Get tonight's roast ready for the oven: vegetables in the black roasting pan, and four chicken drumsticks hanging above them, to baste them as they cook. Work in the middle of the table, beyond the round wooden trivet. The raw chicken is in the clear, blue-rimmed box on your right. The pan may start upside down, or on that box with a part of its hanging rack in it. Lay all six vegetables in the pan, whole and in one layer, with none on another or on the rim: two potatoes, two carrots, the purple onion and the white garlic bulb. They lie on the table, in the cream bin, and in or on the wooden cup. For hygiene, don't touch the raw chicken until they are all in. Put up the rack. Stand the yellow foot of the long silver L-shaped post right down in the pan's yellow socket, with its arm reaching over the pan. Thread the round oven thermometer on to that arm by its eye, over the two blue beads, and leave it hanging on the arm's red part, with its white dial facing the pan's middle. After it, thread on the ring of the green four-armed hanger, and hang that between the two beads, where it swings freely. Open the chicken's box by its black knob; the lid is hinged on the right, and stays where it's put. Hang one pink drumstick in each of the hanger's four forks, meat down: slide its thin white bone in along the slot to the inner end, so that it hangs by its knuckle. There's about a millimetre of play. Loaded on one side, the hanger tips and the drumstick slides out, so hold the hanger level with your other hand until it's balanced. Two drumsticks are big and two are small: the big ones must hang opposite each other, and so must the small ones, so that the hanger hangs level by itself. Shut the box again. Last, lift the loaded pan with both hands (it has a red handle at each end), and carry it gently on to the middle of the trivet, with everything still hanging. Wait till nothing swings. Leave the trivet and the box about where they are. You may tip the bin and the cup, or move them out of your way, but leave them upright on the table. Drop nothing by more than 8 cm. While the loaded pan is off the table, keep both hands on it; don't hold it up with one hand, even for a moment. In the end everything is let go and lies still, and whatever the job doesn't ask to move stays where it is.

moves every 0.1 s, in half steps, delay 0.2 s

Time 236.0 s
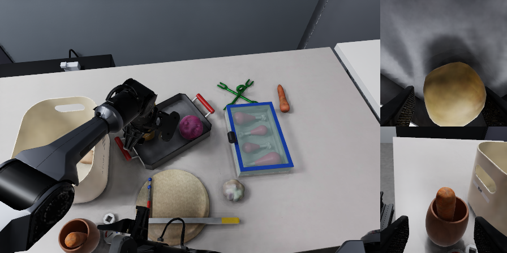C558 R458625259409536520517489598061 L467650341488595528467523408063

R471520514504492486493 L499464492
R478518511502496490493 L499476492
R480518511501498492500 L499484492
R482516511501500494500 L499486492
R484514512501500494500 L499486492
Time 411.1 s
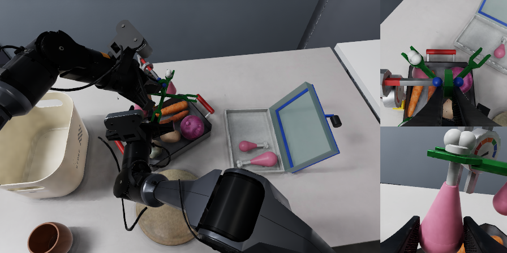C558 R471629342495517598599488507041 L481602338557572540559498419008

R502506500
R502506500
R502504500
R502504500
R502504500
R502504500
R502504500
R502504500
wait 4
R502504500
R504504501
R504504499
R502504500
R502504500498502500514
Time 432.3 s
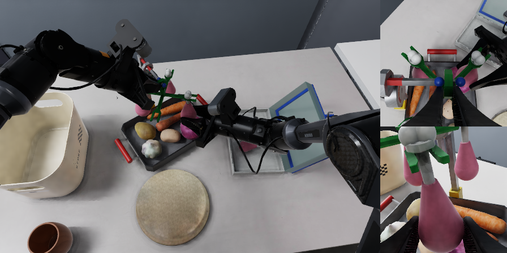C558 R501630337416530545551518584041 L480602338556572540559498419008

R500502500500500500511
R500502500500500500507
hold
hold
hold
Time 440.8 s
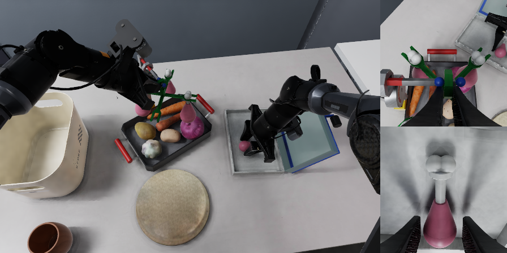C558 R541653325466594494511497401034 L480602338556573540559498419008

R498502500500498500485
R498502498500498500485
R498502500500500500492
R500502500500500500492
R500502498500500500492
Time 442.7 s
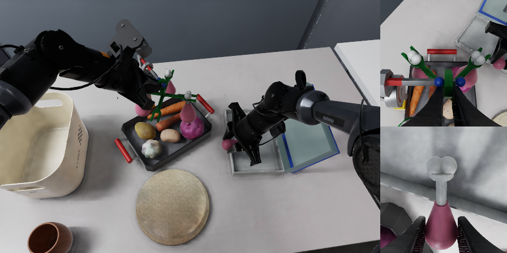C558 R525647324463592509531521407031 L480602338556573540559498419008

R439466502549474500490
R443464499549474498490
R448462498551476498490
R456460495552478494490
R463458492552478492490
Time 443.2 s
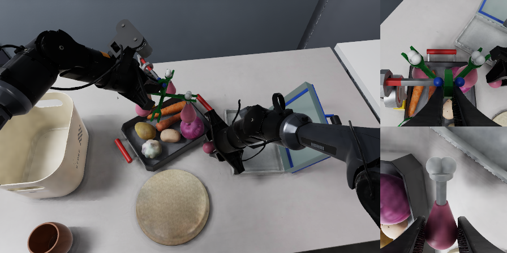C558 R514645321461588526547543423031 L481602338556573539559498419008

R469456491550480490490
R475454490551480488490
R484454487549482486490
R490452486549482484490
R500452486550484482490
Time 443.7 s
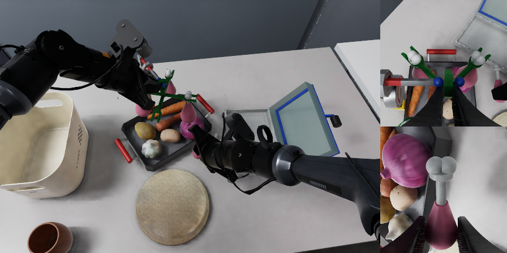C558 R508642315462580548563559450031 L481602338556573539559498419008

R506450485548486479490
R514448486548486477490
R519448485548488477490
R518450487546490477490
R514448488544488477490
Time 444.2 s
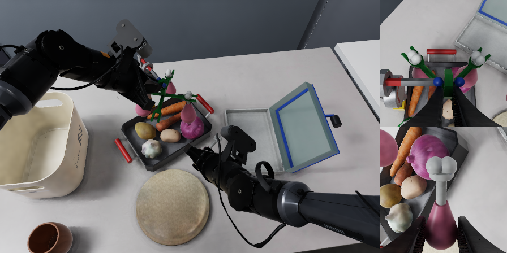C558 R511637309469569565578558475031 L481602338556573539559498419008

R502448490544488477490
R489450490545486475490
R469452493544484477490
R456456495542484476490
R442462497542482476490
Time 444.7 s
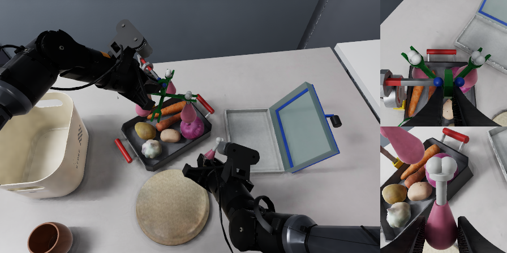C558 R512631306473556579588547497031 L481602338556573540559498419008

R429462499542480478490
R423458500542478480490
R419458499542478480490
R415458497542476478490
R414458494542476478490
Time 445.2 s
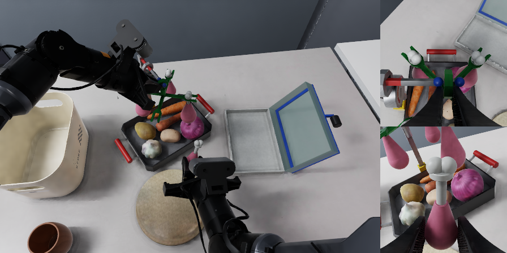C558 R502628304471540587594527519031 L481602338556573540559498419008

R419458501540478480490
R424460506537480484490
R437466524528484490490
R453472539521488497490
R470476538512494502490
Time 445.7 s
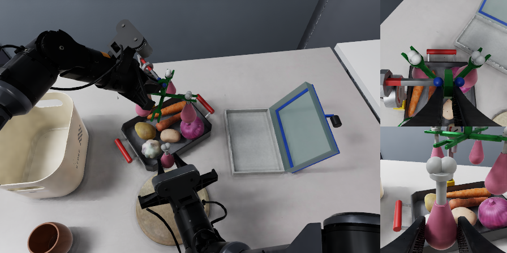C558 R488625303463524590593502538031 L481602338556573540559498419008

R478478537510496504490
R480478535507496505490
R480480535505496505490
R481482531503498507490
R480482525503498507490
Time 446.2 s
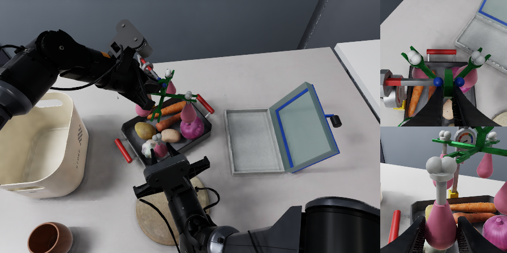C558 R485624310462521590592499539031 L481602338556573540559498419008

R483482519503498507490
R483482519503496507490
R483482519503496507490
R482482523501498506490
R483482518501498506490
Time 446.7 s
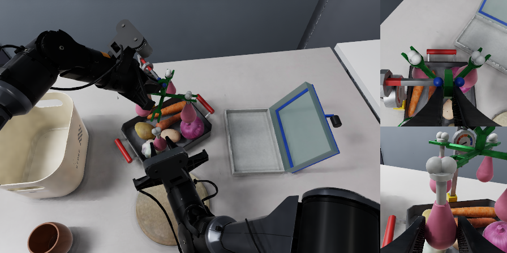C558 R485625314462521590592498540031 L481602338556573540559498419008

R484482514503498507490
R485482508503498507490
R485480508503498507490
R485478508503498507490
R485478506503498507490
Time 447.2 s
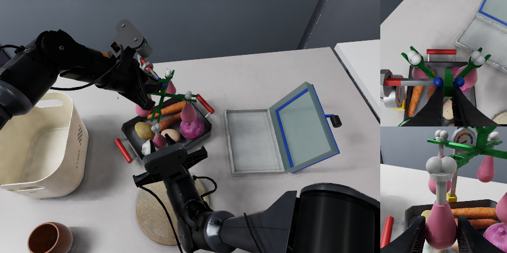C558 R484625315462522590592499539031 L481602338556573540559498419008

R489482504503498507490
R493488503
R498492502
R500494502
R500494500
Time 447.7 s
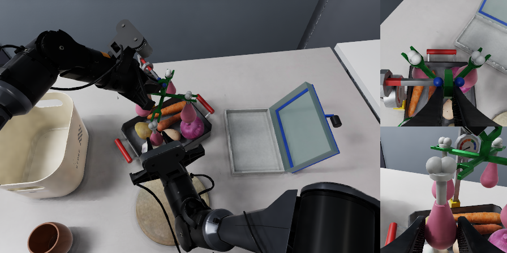C558 R483623316460520590591500540031 L481602338556573540559498419008

R500494500
R500496500
hold
R500496500
R500496500
R500496500
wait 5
R500500500498500498490
R500502500496500497490
R500504498491500494490
R502508498485500492490
R504510499485500490490
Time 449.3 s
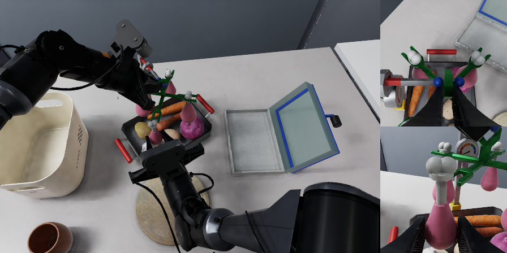C558 R482622316460519590591501541031 L481602338556573540559498419008

R504510499487500492490
R504508499491500494490
R504508501494500497490
R504506501
R502506500
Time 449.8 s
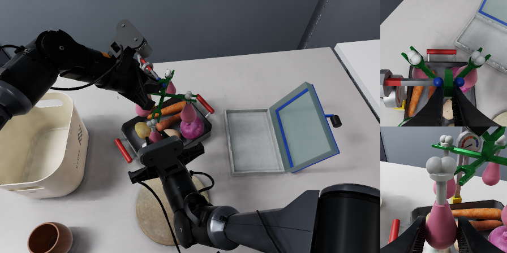C558 R483622316460527588591501541031 L481602338556573540559498419008

R502506500
R502506500
R502504500
hold
hold
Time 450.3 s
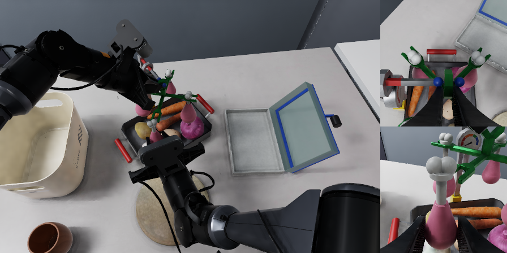C558 R483623316460528588591501541031 L481602338556573540559498419008

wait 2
R500500502
R499500504
R501500508
R500500510
R499500508
R495500505
R493500503
R494500501
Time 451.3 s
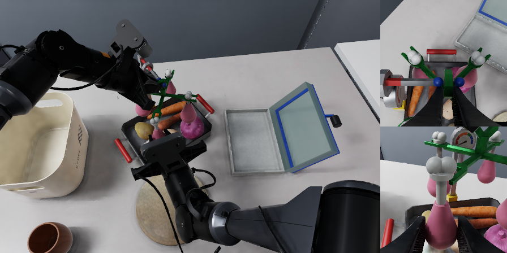C558 R484623318462528588592501540031 L481602338556573540559498419008

R494502501
R494502499
R494502501
R494502501
R497504504
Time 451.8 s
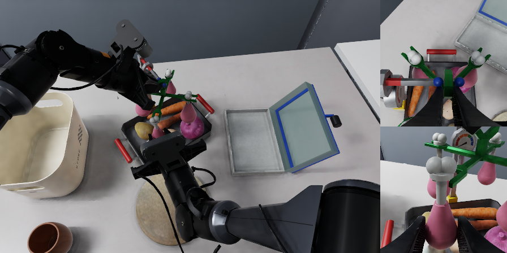C558 R484623318461528588592500540031 L481602338556573540559498419008

R499504506
R503506509
R503504509
R503506509
R501506508
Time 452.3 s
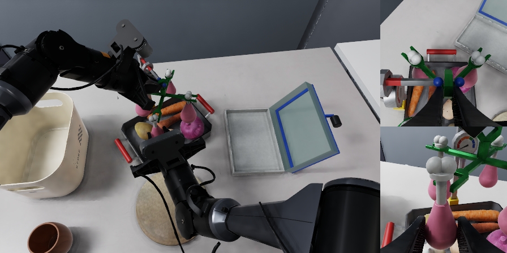C558 R483622319461528588591500541031 L481602338556573540559498419008

R500506510
R500504510
R502504511
R502506511
R502508511
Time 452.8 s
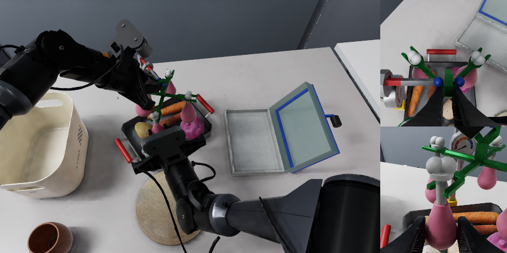C558 R484622321461528588591500541031 L481602338556573540559498419008

R502508512
R502508512
R502508512
R502510511
R501512508
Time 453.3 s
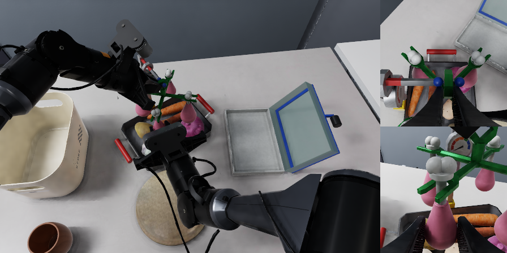C558 R484623323461528588591500541031 L481602338556573540559498419008

R501510504
R502508502
R502506502
R502506502
R502506500
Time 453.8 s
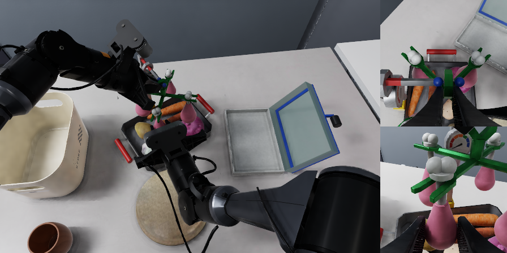C558 R484624324460528587591501541031 L481602338556573540559498419008

R502506500
R502504502
hold
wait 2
R502502500500502498514
R502502500500502498511
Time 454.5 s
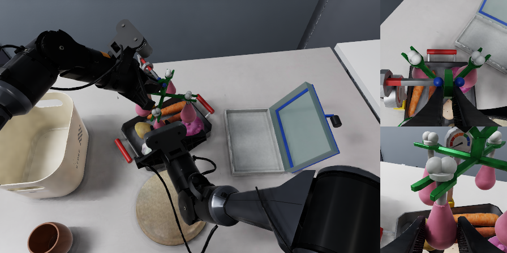C558 R484624324460528587591500541031 L481602338556572540559498419008

R502502500500502500508
hold
R500496500
R500496500
R504494490
R507492481
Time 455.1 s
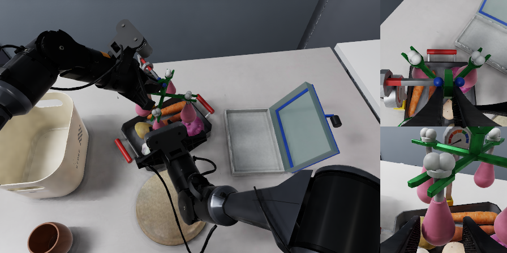C558 R484625325461528588592500540041 L481602338556572540559498419008

R526486466498500498500
R542480454494500497500
R565476464490502496500
R579478476485502495500
R587482488481504495500
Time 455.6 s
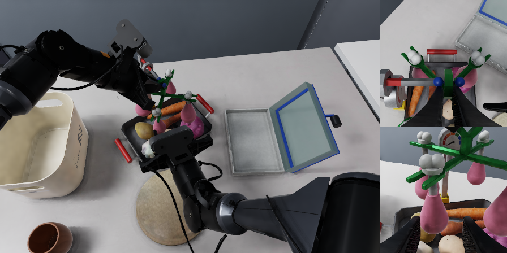C558 R490622320463529588592501539041 L481602338556572540559498419008

R590484494479504495500
R589486498477504492500
R591486500477504492500
R563494496483502493500
R560496504483500495500
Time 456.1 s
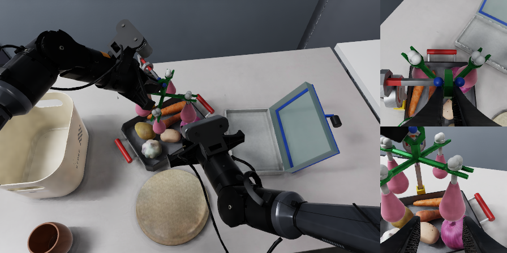C558 R508616320467541585594504534041 L481602338556572540559498419008

R565498514481500495500
R576494520479500495500
R575492526481498493500
R570488531483498493500
R569488535483498493500
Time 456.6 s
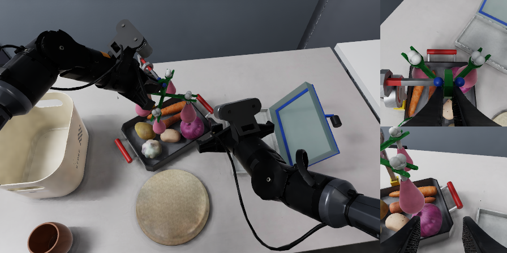C558 R523615325472553580595506529041 L481602338556572540559498419008

R547490522487496494500
R550492516487496494500
R560494516487498494500
R574494520485502494500
R557494513489500494500
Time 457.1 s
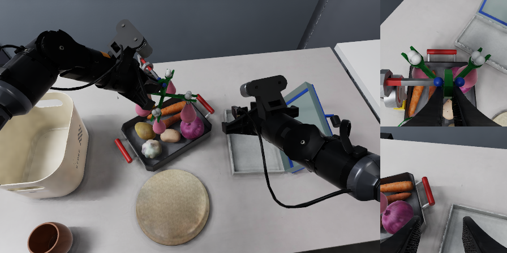C558 R536614332476561575596505527041 L481602338556572540559498419008

R558498507487502494500
R568502503483502493500
R581504501479506493500
R563506498483504493500
R562510492483504493500
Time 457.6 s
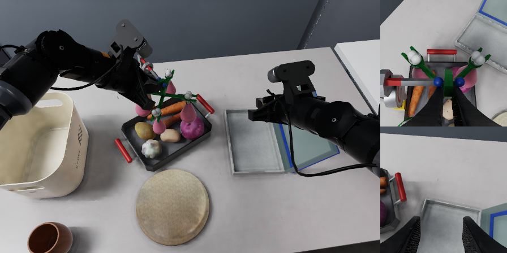C558 R549612335480567571597504523041 L481602338556572540559498419008

R571512487481506493500
R581512485479506493500
R563510486481504493500
R564512480481504495500
R569510473479506495500
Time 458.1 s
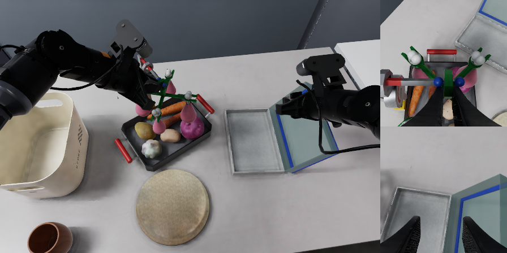C558 R564612335487575565599502517041 L481602338556572540559498419008

R582510469477510494500
R561510473481506495500
R558510469481506495500
R554510464480508497500
R554508464482508497500
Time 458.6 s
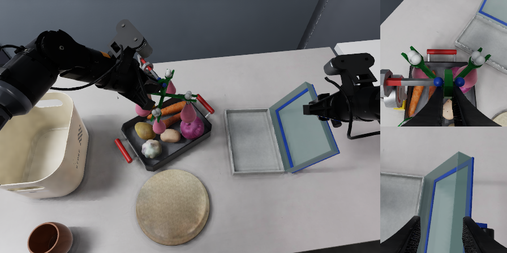C558 R579612331494582557599500511041 L481602338556572540559498419008

R548508467484506497500
R539508472486506498500
R526506478488504500500
R521506481488502500500
R517506482490502500500
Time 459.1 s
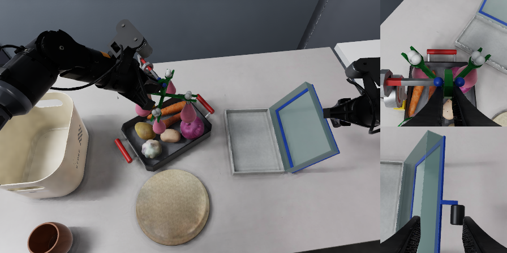C558 R588613327499586551600499505041 L481602338556572540559498419008

R517508482490502498500
R517508482490502498500
R517506482490502500500
R517506482490502500500
R511506483492502501500
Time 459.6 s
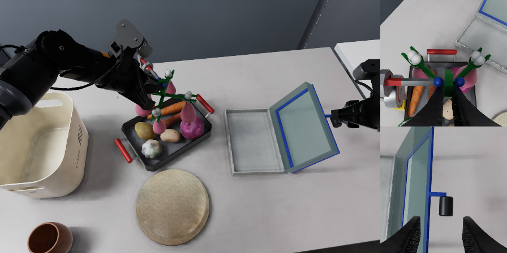C558 R592613325500588548600498504041 L481602338556572540559498419008

R506506487494500501500
R502506488
R500506490
R499506492
R497506491
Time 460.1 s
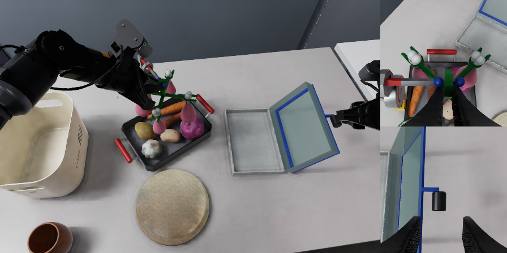C558 R594613324501589546600498502041 L481602338556572540559498419008

R499506492
R501504494
R501502496
hold
hold
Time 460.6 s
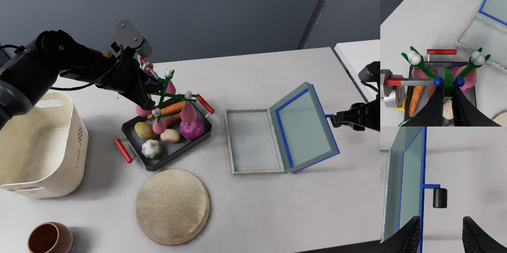C558 R594613323500589545600499502041 L481602338556572540559498419008

hold
R499512506
R498524512
R497540522500500500495
R496550528500500498495
R494550527
R495536521
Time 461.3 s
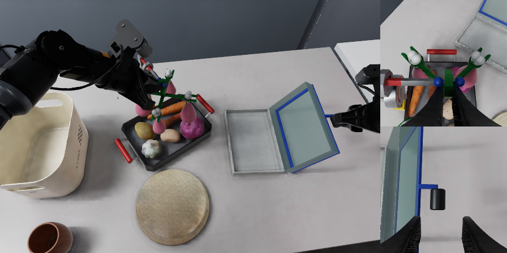C558 R595618325500590543600498502038 L481602338556572540559498419008

R495528517
R495524517
R493524517
R494520515
R494518513
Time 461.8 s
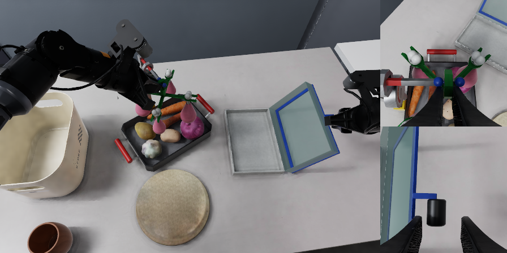C558 R595624327501590543600497503037 L481602338556572540559498419008

R494514511
R494516509
R492516509
R492514509
R493508507
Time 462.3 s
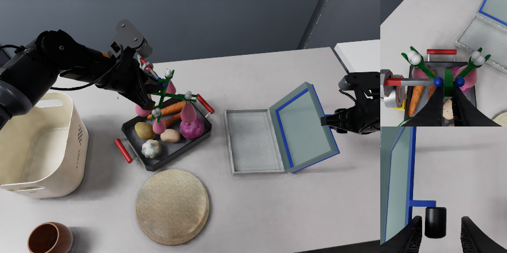C558 R595628329501590543600497503037 L481602338556572540559498419008

R493506505
R493504503502502502494
R493504503502502502494
R493504503502502502488
R493504503502500502488
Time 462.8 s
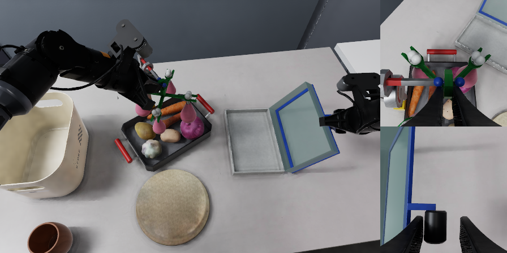C558 R595629330501590543600497503033 L481602338556572540559498419008

R495502503502500502488
R498500502502500500488
R500500502502500500488
R502498502502500500489
R502498502500500500494
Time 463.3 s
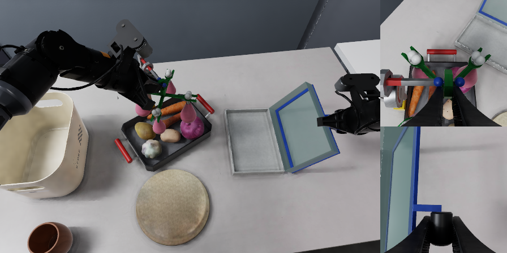C558 R593629330500590544600498503020 L481602338556572540559498419008

R500498502500500500494
R500498502500500500494
R502498500500502500504
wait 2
R488486500500496500500 L500500500500498500514
R476474500500490500500 L500500500500498500506
R454458499500490500500 L496496497
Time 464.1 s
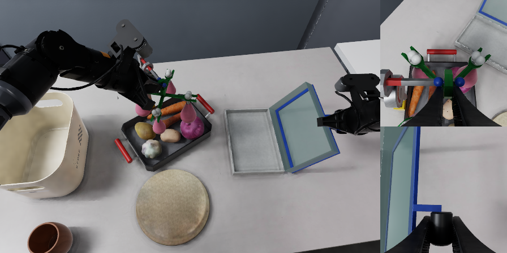C558 R593629330500590544600498503020 L481602338556572540559498419010

R432444495502488500500 L493496495
R428442494502490498500 L489498494
R422448492500492498500 L480492489498502502500
R417454489498494498500 L470490483497502504500
R421460489 L469490481497504506500
